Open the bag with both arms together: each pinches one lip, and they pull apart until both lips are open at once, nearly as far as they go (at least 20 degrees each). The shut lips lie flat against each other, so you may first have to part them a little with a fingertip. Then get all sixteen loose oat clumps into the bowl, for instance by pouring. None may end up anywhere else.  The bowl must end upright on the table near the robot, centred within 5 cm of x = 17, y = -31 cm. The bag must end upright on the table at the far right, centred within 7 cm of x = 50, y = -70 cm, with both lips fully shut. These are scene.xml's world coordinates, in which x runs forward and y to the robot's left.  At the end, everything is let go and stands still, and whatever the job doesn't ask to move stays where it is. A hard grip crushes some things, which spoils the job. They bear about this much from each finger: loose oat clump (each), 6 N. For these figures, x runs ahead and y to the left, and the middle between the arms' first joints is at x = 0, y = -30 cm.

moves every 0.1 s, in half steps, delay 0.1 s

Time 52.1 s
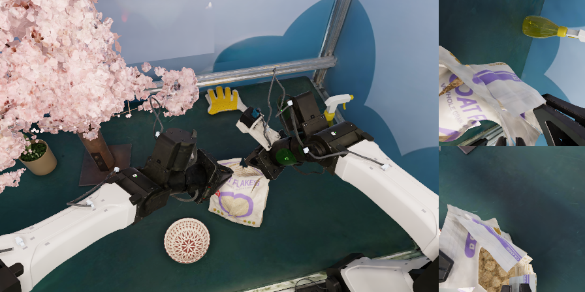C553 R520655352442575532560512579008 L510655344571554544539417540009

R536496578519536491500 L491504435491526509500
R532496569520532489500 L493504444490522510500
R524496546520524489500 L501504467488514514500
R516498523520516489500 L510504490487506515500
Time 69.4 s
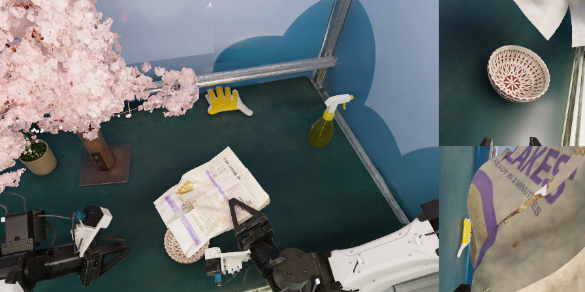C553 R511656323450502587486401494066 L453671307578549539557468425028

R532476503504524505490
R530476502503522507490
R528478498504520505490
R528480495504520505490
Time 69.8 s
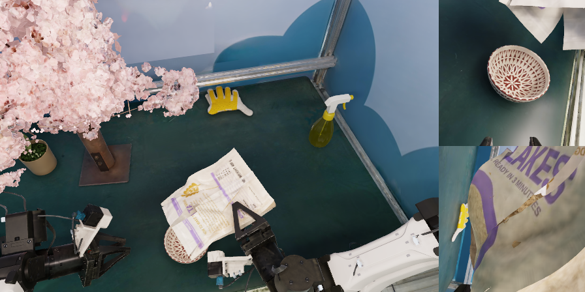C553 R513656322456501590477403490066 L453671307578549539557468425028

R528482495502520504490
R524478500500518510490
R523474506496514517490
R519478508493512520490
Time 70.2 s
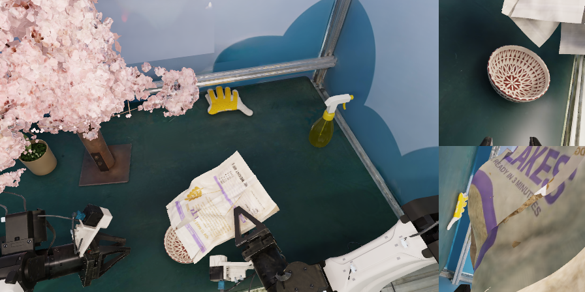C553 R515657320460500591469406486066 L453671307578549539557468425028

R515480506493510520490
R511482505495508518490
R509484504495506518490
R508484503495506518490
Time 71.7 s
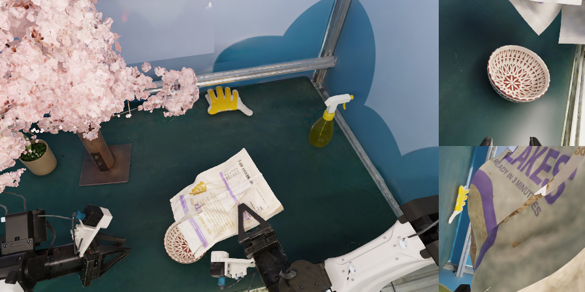C553 R517655321464499593471405488066 L453671307578549539557468424028

R502488501495502514490
R502488501495502514490
R502488501497502515490
R502486501497502515490
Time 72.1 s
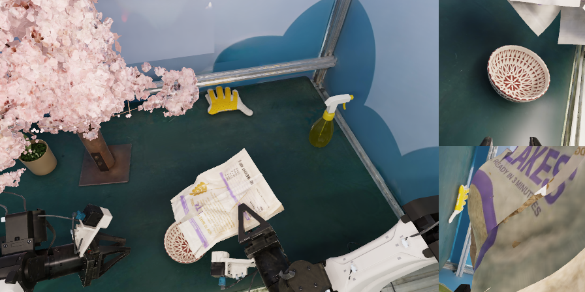C553 R517656321464500593470405488066 L453671307578549539557468424028

R502486501497502515490
R504486501495502514490
R504488501495502514490
R504488501495502514490
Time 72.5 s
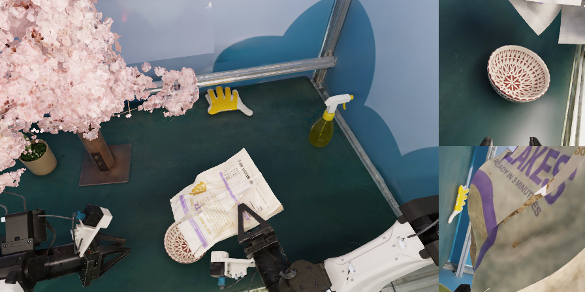C553 R517655321464499593471405488066 L453671307578549539557468424028

R502488501495502514490
R502488501495502514490
R502488501497502515490
R502486501496502517490
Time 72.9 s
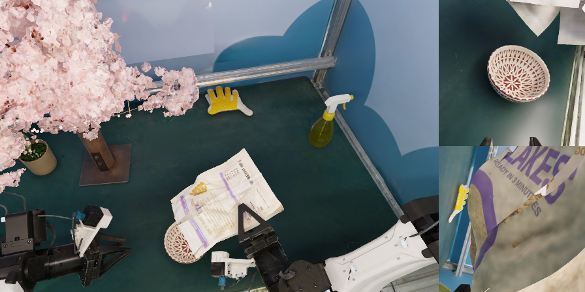C553 R517656321464500593470405488066 L453671307578549539557468424028

R502486501496502517490
R504486501496502517490
R504486501496502517490
R504488501495502514490
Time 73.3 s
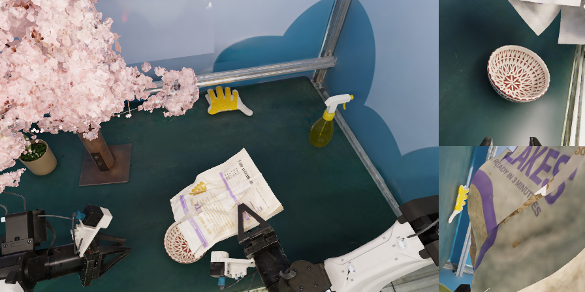C553 R517655321464499593471405488066 L453671307578549539557468424028

R503490502496502512490
R503490502496502512490
R502490501495500514490
R502490501495502514490
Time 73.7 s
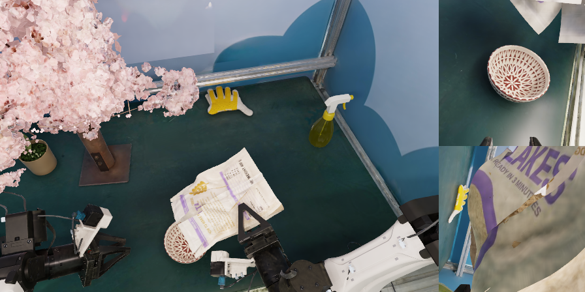C553 R517655321464499593471405488066 L453671307578549539557468424028

R502488501495502514490
R502488501495500514490
R502488501495502514490
R502486501497502515490
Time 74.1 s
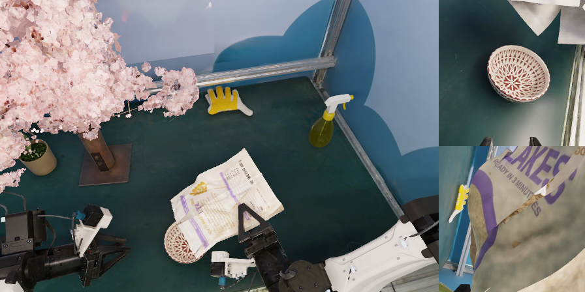C553 R517655321464500593471405488066 L453671307578549539557468424028

R500488500497502515490
R500488500497502515490
R504486501496502517490
R504486501496502517490
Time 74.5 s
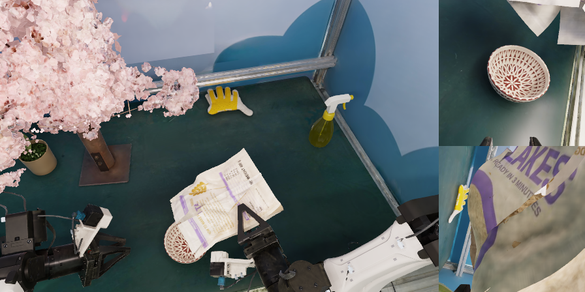C553 R517655321464499593471405488066 L453671307578549539557468424028

R504488501495500514490
R504488501496500512490
R504490501496500512490
R502492501496500512490
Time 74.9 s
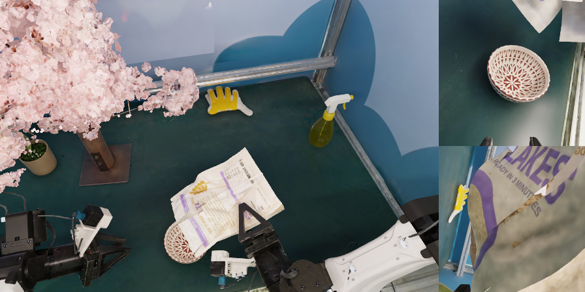C553 R517655321464499593472405488066 L453671307578549539557468424028

R500492500496500512490
R500492500496500512490
R500492500496500512490
R500492500496500512490
R498496499500500497490
R496500499505500482490
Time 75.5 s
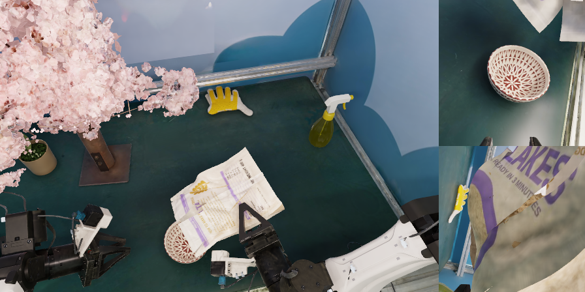C553 R517655321464499593472405488066 L453671307578549539557468424028

R493492500508502467490
R488480499510502461490
R484464501511504459490
R483456503511504456490
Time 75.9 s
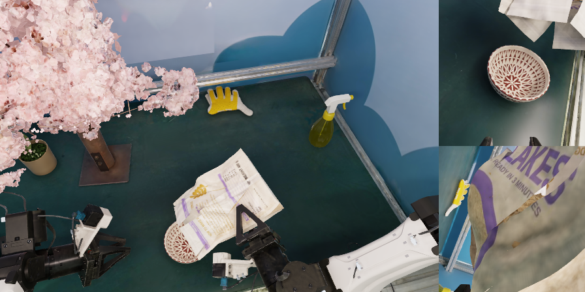C553 R517655321464501593459410485066 L453671307578549539557468424028

R481456503512506452490
R481456503512506448490
R479458505512506448490
R481460506514508449490
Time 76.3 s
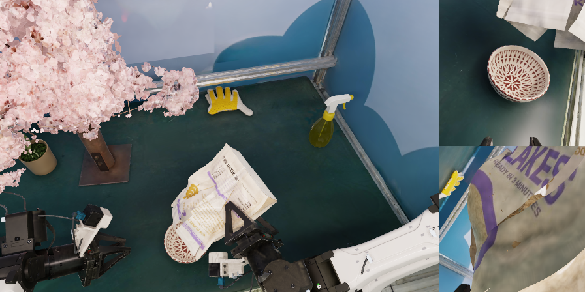C553 R512648320463504593438424479066 L453671307578549539557468424028

R478464507514508449490
R475464507514510449490
R475460507514510449490
R475458507514510449490
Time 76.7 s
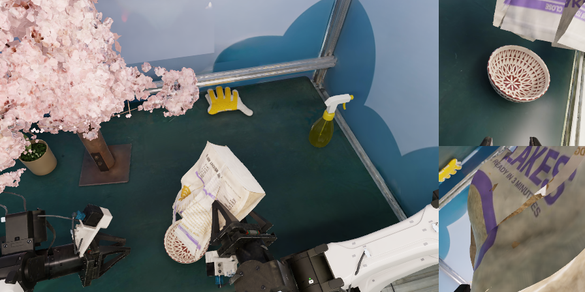C553 R506644319464508593424440476066 L453671307578549539557468424028

R475462507514512449490
R474466509515512450490
R476468510517512451490
R478466511517512451490
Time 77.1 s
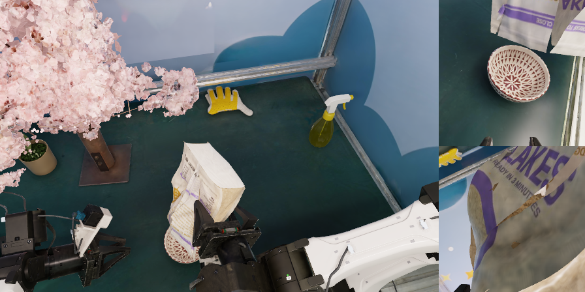C553 R499641318466513593412461473066 L453671307578549539557468424028

R476460510520514450490
R473454511520514450490
R476458510522514452490
R479462512523512450490
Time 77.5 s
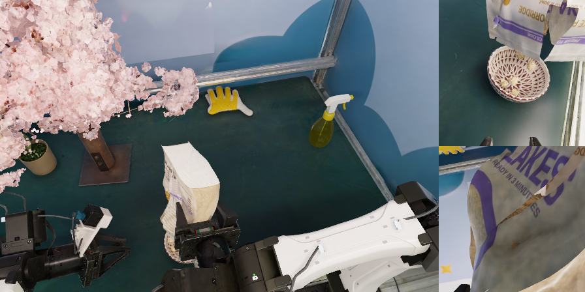C553 R490639317470518594405484472066 L453671307578549539557468424028

R479464512524512448490
R478464511525510449490
R492466514525510461490
R511468515523508474490
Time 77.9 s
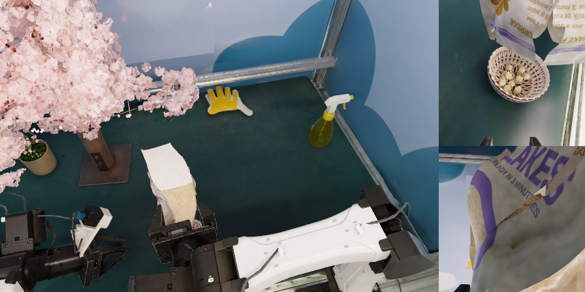C553 R482638316474522594404505473066 L453671307578549539557468424028

R522466518521508483490
R520462517521508490490
R536458518519510508490
R554452521516510526490
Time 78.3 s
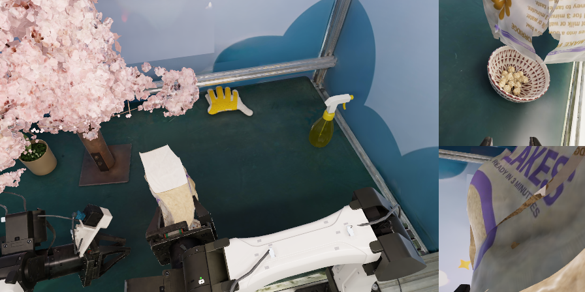C553 R482639316476523594404511473066 L453671307578549539557468424028

R572454523514510539490
R582450523512508550490
R576446521509510557490
R568452518508510559490
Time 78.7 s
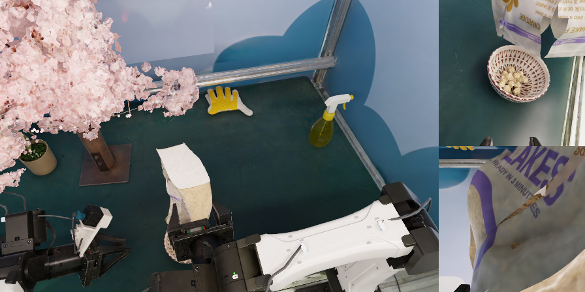C553 R491639318472521594404495473066 L453671307578549539557468424028

R563458517508512559490
R565464516506512558490
R563466515505514559490
R560466512504514561490
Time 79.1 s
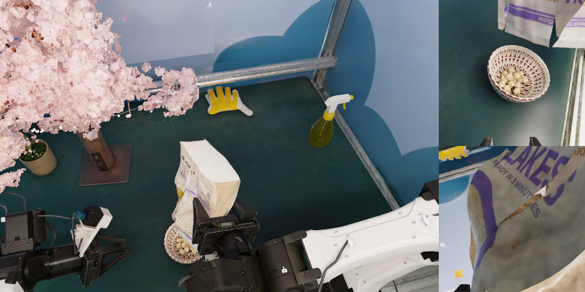C553 R500639319467517593409469473066 L453671307578549539557468424028

R558478511501514562490
R558488511501514562490
R554496511497516564490
R552500509496516565490
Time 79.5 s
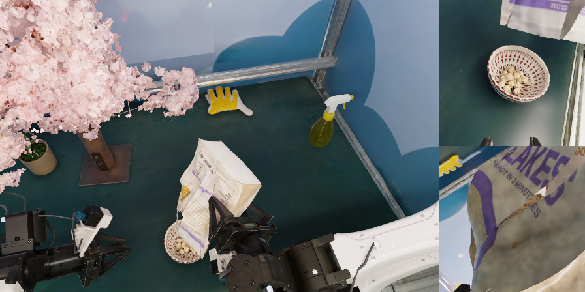C553 R507642320462512592420446474066 L453671307578549539557468424028

R548504509493516566490
R546506508491516569490
R539506507489516565490
R533502506488514562490
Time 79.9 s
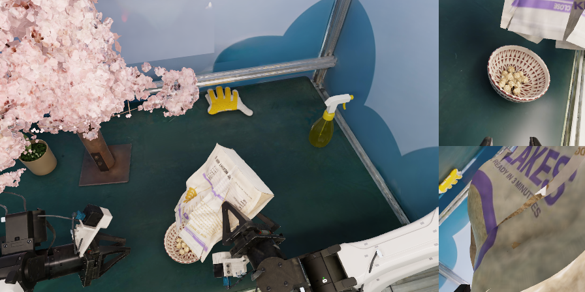C553 R513649320460506591437426477066 L453671307578549539557468424028

R527498507489514558490
R523490506490512546490
R518490505491512538490
R515490503492510533490
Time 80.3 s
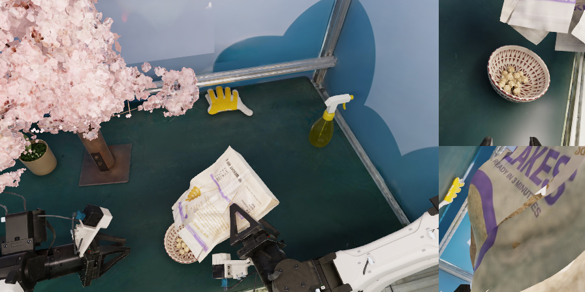C553 R514652320460503592450416481066 L453671307578549539557468424028

R515500503493508531490
R513508502493508527490
R512506504493506527490
R510502502492506529490
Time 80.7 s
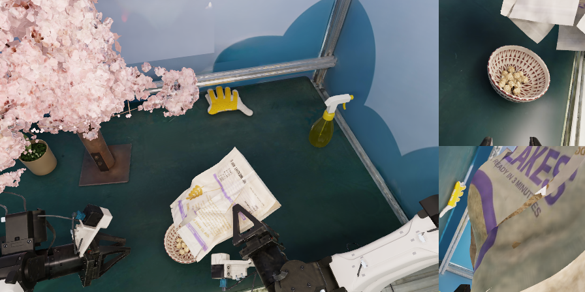C553 R515654320461501592458411483066 L453671307578549539557468424028

R510496502494506525490
R509492501495506521490
R509488501496504517490
R508486503496504512490
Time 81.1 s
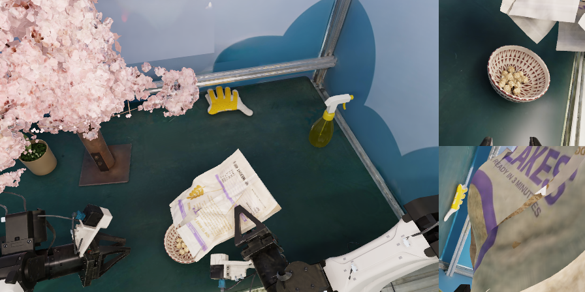C553 R516655320462500593465407485066 L453671307578549539557468424028

R508490503497504508490
R506492502497504508490
R506494502498502506490
R503494502498502506490
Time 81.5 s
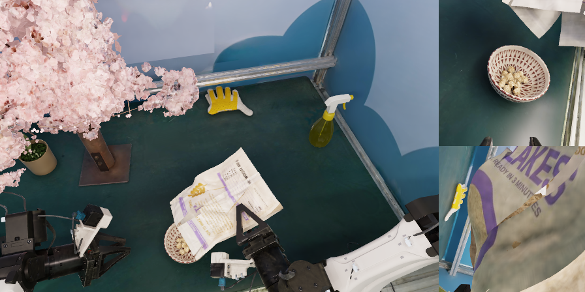C553 R516654320463500593466407486066 L453671307578549539557468424028

R503494502498502506490
R503494502498502506490
R503494502498502506490
R503494502498502506490
R503494502498502506490
R503494502
R503496502
R502496501
hold
